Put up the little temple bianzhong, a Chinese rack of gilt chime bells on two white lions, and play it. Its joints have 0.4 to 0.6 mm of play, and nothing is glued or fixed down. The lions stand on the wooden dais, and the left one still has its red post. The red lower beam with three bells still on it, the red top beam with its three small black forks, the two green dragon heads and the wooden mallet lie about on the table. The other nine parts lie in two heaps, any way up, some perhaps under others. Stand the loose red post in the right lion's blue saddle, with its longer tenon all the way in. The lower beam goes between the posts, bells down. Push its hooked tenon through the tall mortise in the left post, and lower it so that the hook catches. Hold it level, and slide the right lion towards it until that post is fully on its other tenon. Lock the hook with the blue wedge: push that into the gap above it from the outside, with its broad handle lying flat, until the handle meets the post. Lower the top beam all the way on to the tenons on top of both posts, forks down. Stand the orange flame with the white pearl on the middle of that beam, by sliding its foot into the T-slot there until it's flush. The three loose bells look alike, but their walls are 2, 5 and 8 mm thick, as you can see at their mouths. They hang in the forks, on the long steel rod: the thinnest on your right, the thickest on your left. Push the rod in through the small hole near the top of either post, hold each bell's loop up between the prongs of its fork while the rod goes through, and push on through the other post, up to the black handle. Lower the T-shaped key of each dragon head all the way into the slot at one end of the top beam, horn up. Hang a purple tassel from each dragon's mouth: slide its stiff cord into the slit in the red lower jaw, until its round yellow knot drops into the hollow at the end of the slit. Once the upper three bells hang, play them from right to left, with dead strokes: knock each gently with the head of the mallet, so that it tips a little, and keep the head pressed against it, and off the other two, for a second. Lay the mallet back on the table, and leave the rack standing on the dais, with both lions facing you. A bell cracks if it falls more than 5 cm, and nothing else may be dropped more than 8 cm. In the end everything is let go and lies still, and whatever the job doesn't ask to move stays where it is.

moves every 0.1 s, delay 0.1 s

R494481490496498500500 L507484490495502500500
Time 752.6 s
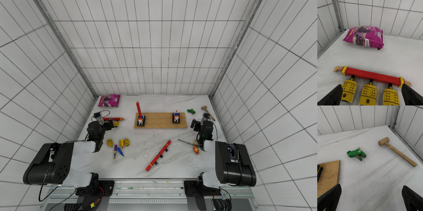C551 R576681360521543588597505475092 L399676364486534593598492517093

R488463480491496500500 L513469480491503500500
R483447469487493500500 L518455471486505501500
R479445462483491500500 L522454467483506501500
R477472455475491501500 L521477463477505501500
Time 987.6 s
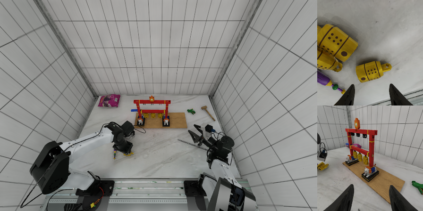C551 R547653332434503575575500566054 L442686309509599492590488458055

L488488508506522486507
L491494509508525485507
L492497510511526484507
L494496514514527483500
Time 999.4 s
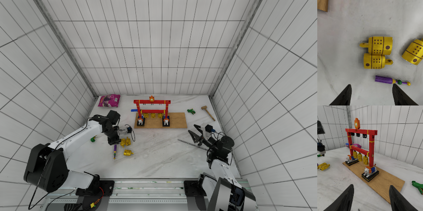C551 R547653332434503575575500566054 L428683326505600507532505405065

hold
L501512501499501498500
L501522501498501497500
L501524500498501496500
L502526498498501496500
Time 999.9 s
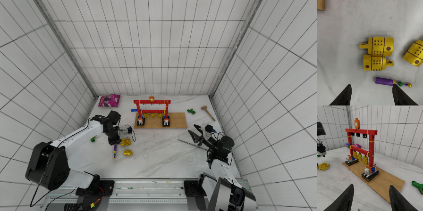C551 R547653332434503575575500566054 L428688326506600505532503405065

L502522500499501496500
L502518501500501496500
L503517500500502497500
L503516499500502497500
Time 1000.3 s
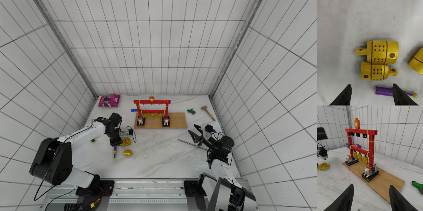C551 R547653332434503575575500566054 L429692326507600505532502405065

L503515499500502497500
L503513498499502497500
L503512497499502497500
L503513497499502497500
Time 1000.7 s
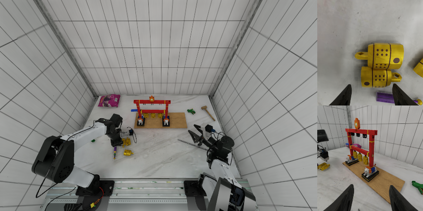C551 R547653332434503575575500566054 L429695327507600505532502405065

L502514496499502498500
L502513496
L501510496
L501507497
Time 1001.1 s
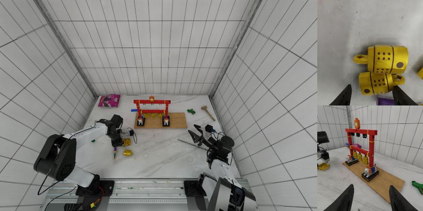C551 R547653332434503575575500566054 L429697327507600505532502405065

L501506496
L501506496
L500506495
L501505496
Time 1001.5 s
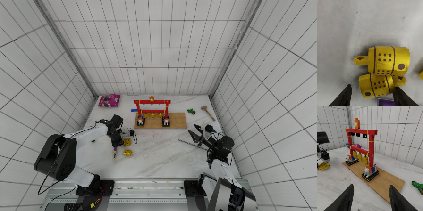C551 R547653332434503575575500566054 L429698327508600504532502405065

L501503497
hold
hold
hold
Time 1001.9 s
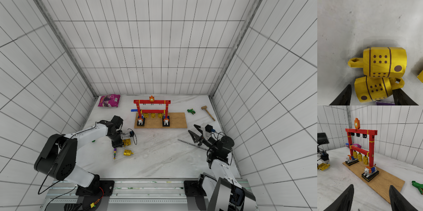C551 R547653332434503575575500566054 L430699326509600504530501405065

hold
hold
L499500500500500500466
L499500500500500500466
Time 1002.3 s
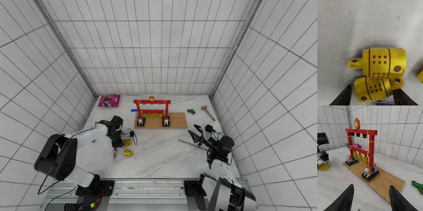C551 R547653332434503575575500566054 L430699326509600504530501405051

L500499500500499500480
L500499500500499500481
L500499500500499500481
L500490500
L500481500
L499468500
L500456502
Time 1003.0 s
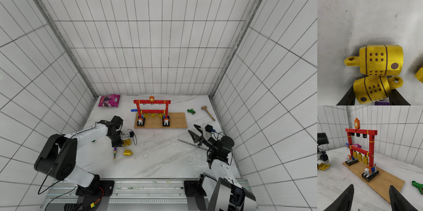C551 R547653332434503575575500566054 L429697325508600502530499405051

L501462503
L500475500
L498488497
L499492498
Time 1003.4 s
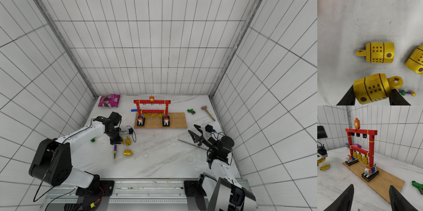C551 R547653332434503575575500566054 L430689326509600503530500405051

L500492501
L500492503
L501493504
L500495503
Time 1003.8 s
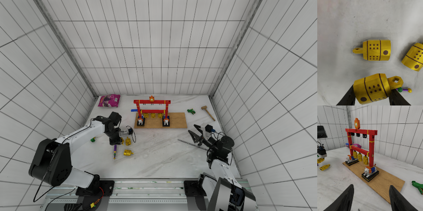C551 R547653332434503575575500566054 L429688326509600503530500405051

L500498502
hold
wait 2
L511501502498493499490
L522501504495486499490
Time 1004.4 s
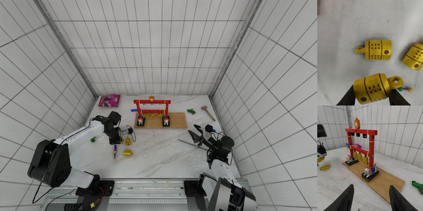C551 R547653332434503575575500566054 L430687326509600504532501405051

L531502505493481499490
L537506503490478499490
L536510498489475500490
L534511496488474501490
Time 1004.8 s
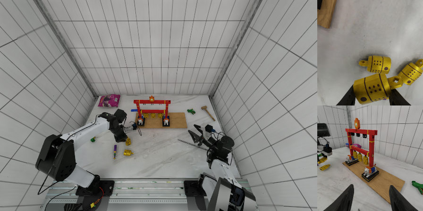C551 R547653332434503575575500566054 L441687329510599500551495414051

L534512495488474502490
L532513494489475502490
L522512494491481502490
L515515493493485503490
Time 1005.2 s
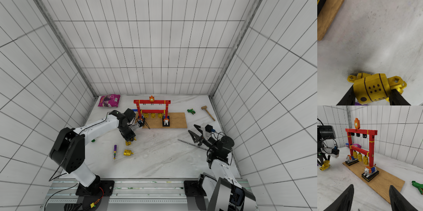C551 R547653332434503575575500566054 L450688329511599495567489427051

L511517494494488503490
L509521495495492503490
L507521497496495502490
L505520499498497501490
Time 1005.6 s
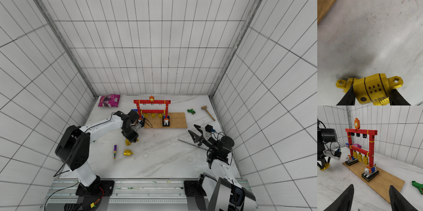C551 R547653332434503575575500566054 L452691328510599492573487433051

L504517499
L502518497
L501521495497500502490
L500523493497501502490
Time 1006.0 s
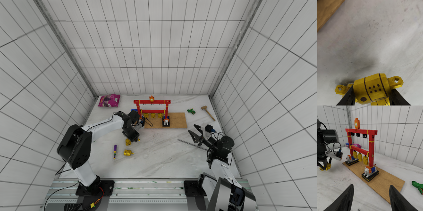C551 R547653332434503575575500566054 L453693329511599494574487434051

L500524493497501503490
L500520493497501502490
L500517494497501502490
L500515494497501502490
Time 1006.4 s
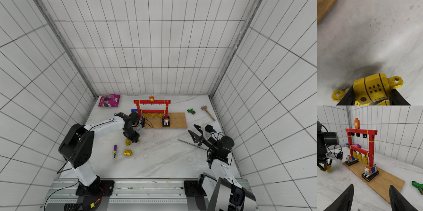C551 R547653332434503575575500566054 L453695329511599493575487435051

L499514493497501502490
L499514493497501503490
L499514493497501503490
L499512493497501502490
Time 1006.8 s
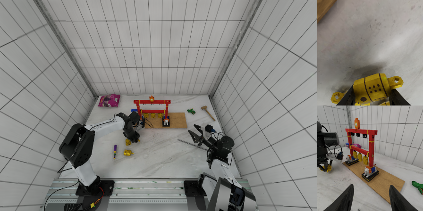C551 R547653332434503575575500566054 L453697328510599491574487434051

L499507496498501502514
L499503499500500501505
L499503499
L497503500
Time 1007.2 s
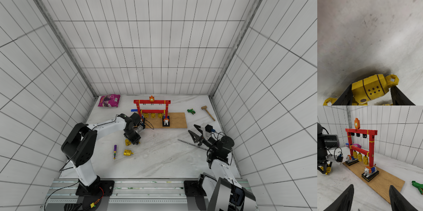C551 R547653332434503575575500566054 L454698327510599491574487434056

L498503500
L498503500
L498503500
L498502499
L498502499
L497502499
L497502499
L498502499
L498502499
L498502499
L498502499
L498502499
L498502499
L498502499
L498502499
L497502499
R511505510498506496500 L497490501
R522510520497512492500 L497477503
R523509521497512491500 L497475503
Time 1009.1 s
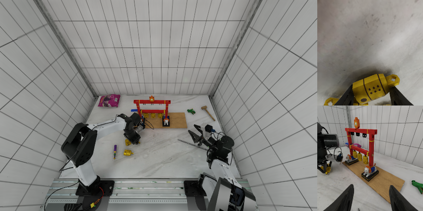C551 R548654333436505577577499564054 L454698327509599490574487434056

R529514523495514488493 L498463505501503499500
R533520523492516486493 L499455505502506498500
R537526522489517483492 L498456504504514497500
R539530519487516481500 L497459504505520496500
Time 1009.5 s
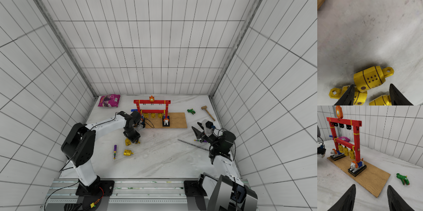C551 R558658341452518586586490551045 L454690328509599489570486430056

R537533513485514479495 L496468502505524495500
R536535508484512479500 L497475502505527495500
R533535502482509478495 L498479504505528495500
R532535497481508478500 L500480505506529494500
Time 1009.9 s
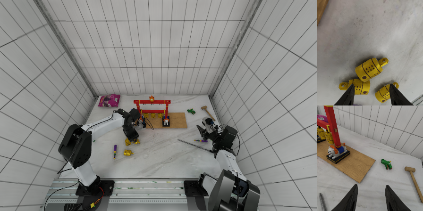C551 R569666344468538587588479542040 L453688328508599488551486415056

R530533492480505478500 L501480506506529493504
R528533489479503479500 L501481506507529493500
R526532484478500480500 L502481506507529493500
R523530481478498480500 L502481506507529493500
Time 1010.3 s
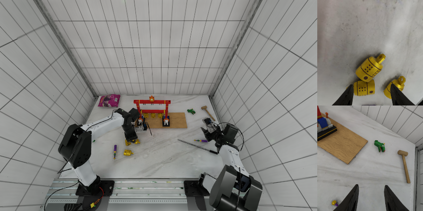C551 R577674342481559579585469544039 L452688328508599488527486405059

R521527477477496481500 L503481507507529492500
R519525475477495482500 L502481507507529492500
R517523472476493483500 L503481508507529492500
R515522469475492484500 L504481507507529492500
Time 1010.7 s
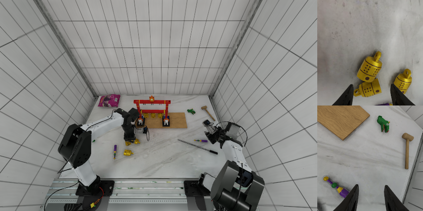C551 R583680336490576565576464554039 L452688329509599488501488401059

R513519466475490486500 L504481507507530491500
R513517465474489487500 L505482508507530491500
R511514463474488489500 L504482508507529491500
R509512461474486490500 L505482508508529491500
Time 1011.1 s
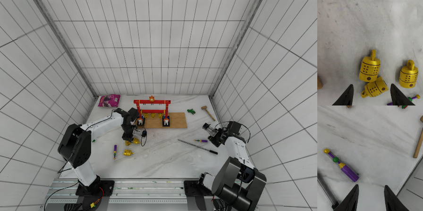C551 R587683330496587548567467566039 L452688329509599488477491403059

R507509459474485491500 L505482508508529491500
R506507458474484493500 L505482508508529491500
R504505459475484495500 L505482507506522492500
R503503462477486496500 L505482506505514493500
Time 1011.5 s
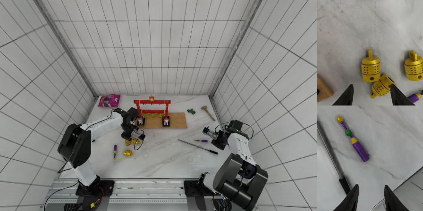C551 R591684321501596529555475580039 L452688330510599489453495412059

R500502466479487498500 L505482505504508494500
R498501474484491500500 L505482505504504494500
R498500477486492501500 L505482505503503494500
R498499479488493501500 L505482505503502494500
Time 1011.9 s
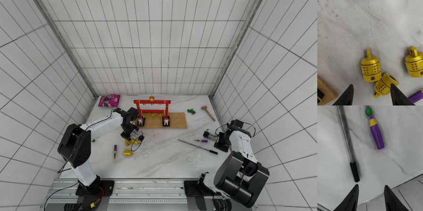C551 R592684315502599516546485587039 L452688330511599489448497415059

R498499480488493501500 L504483504503501495500
R498499480488494501500 L503487502502501497500
R498499481488494502500 L501493498
R498498481488494502500 L499499498
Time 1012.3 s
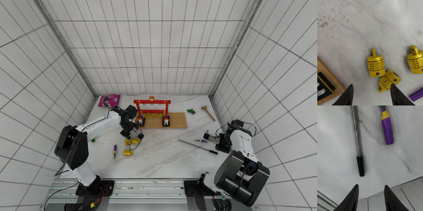C551 R593684312503600509541490591039 L453683332516598493447503415059

R497498483490495502500 L499502497
R496499485492496502500 L499502498
R496500488493498503500 L499502499
R496500489494499503500 L500502500
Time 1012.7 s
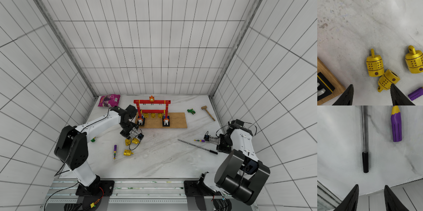C551 R593684310504600505538494592039 L453683331516598492447502415059

R496500490495499503500
R495500491495499503500
R496500493496499503500
R497500495497499502500
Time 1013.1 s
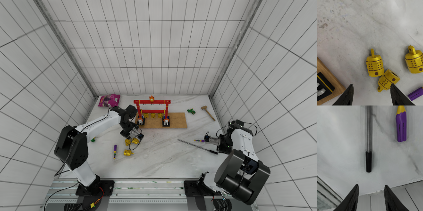C551 R592684308502600502537498593039 L453683331516598492447502415059

R498500497
R499500498
hold
hold
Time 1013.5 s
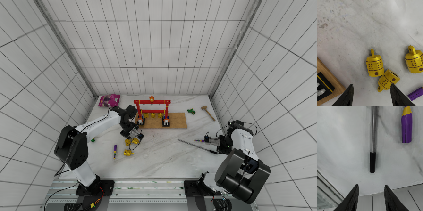C551 R592684307501600500537499593039 L453683331516598492447502415059

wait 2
R500512501
R500522502
R500524501
R499526501
R501522503501500498500
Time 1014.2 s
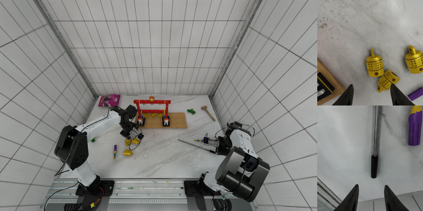C551 R592690307500600499537501593039 L453683331515598492447501415059

R501519504
R501518503
R501516503
R500515502
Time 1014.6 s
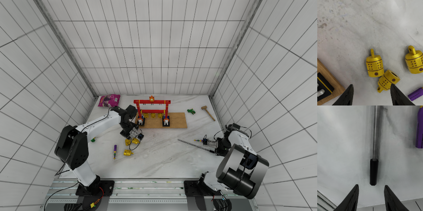C551 R592694307501600499537500593039 L453683331515598492447501415059

R499512502
R499512502
R498513501
R498514500
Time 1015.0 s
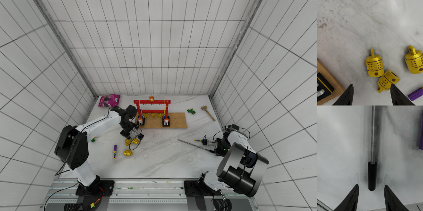C551 R593696308502600500537499593039 L453683331515598492447501415059

R498513500
R498509501
R498507501
R497506500
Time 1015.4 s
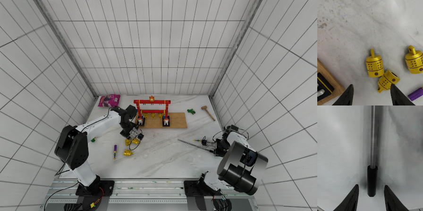C551 R593698308502600500537499593039 L453683331515598492447501415059

R497506499
R497506499
R497505499
R497504499
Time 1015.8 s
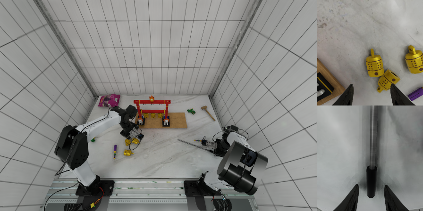C551 R593698307502600500537499593039 L453683331515599492447501415059

R498502500
hold
hold
hold
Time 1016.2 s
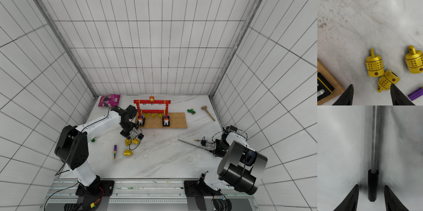C551 R592699308502600500537499593039 L453683331515599492447501415059

hold
hold
R500500500500500500461
R500500500500500500461
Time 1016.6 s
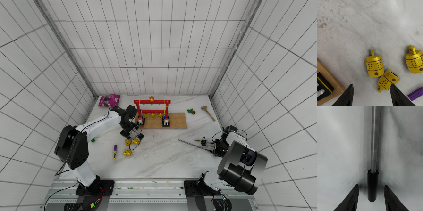C551 R592699308502600500537499593015 L453683331515599492447501415059

R500500500500500500483
R500500500500500500488
R500500500500500500488
R500500500500500500488
R500491500
R500482500
R500469500
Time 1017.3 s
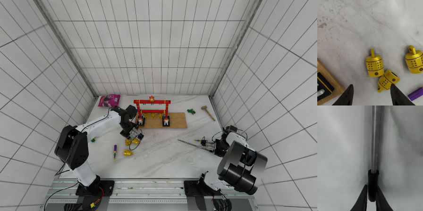C551 R592699307501600499537500593013 L453683331515599492447501415059

R500456501
R500463502
R498476499
R496489495
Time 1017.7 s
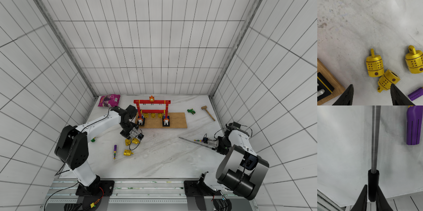C551 R593690308503600501537498593013 L453683331515599492447501415059

R497492497
R499492499
R500493501
R500493502
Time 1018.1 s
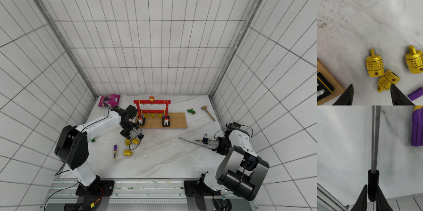C551 R592689307501600499537501593013 L453683331515599492447501415059

R501494503
R501495502
R500498501
hold
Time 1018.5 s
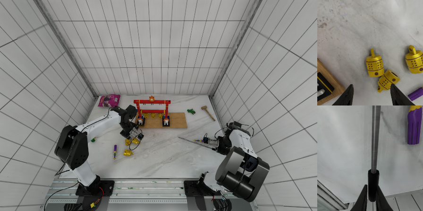C551 R592688307502600500537499593013 L453683331515599492447501415059

hold
hold
L499511498500492500500
L498521496499486500500
L497522494499487500500
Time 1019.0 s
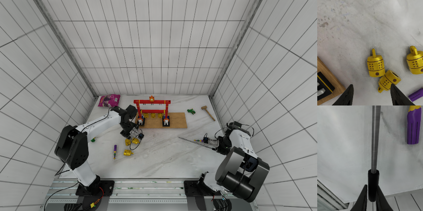C551 R592688307502600500537499593013 L453687331515599492453500412059

L499522494499489500500
L502518498501491499500
L502516498501493499500
L501516497501496499500
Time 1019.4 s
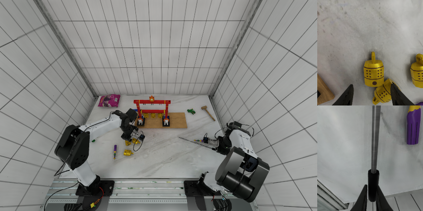C551 R592688307502600500537499593013 L452691330516598493460500408059

L502515497
L502514497
L502512497
L501512496
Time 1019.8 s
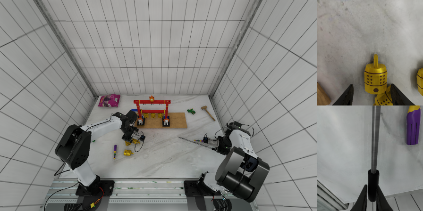C551 R592688307502600500537499593013 L453694331517598495462502407059

L501513494
L500514493
L500513493
L500510494
